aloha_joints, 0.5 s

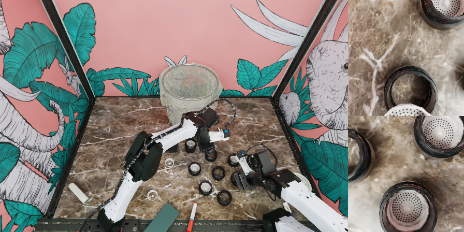R joints 21 51 27 -40 0 0, 196 -230 70, 41 16 -90, 36 -93 0, 71. L joints -50 131 113 -51 13 33, 336 -103 83, 6 -41 -91, -99 -15 0, 43. Camera -141 64 890, 64 0 -77, 1 -100 0
[-0.881, 2.281, 1.965, -0.898, 0.234, 0.575, 0.48, 0.374, 0.890, 0.473, -0.698, 0.006, -0.007, 0.78]

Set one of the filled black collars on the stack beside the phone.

[-0.907, 2.328, 1.950, -0.829, 0.224, 0.549, 0.00, 0.354, 0.988, 0.427, -0.558, -0.001, -0.021, 0.79]
